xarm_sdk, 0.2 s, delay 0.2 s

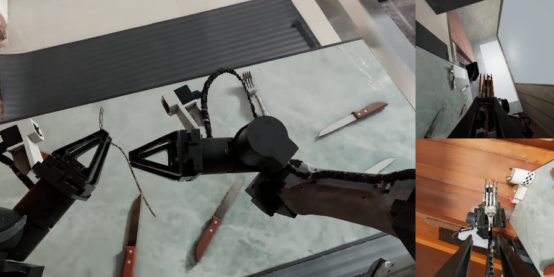R 297 24 268, 17 97 16, 25 12 -96, 43. L 341 69 273, 61 -79 9, -25 -8 97, 25. Camera 91 -22 701, 43 -13 -89, -29 -96 0
right.set_servo_cartesian([296.9, 24.3, 267.8, -80.3, -12.9, -12.3])
right.set_gripper_position(394)
left.set_servo_cartesian([341.2, 69.3, 273.2, 84.5, -14.1, 38.8])
left.set_gripper_position(228)

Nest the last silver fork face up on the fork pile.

right.set_servo_cartesian([305.3, 32.4, 261.6, -81.4, -12.6, -13.7])
right.set_gripper_position(383)
left.set_servo_cartesian([340.9, 69.1, 273.1, 84.5, -14.1, 38.8])
left.set_gripper_position(0)
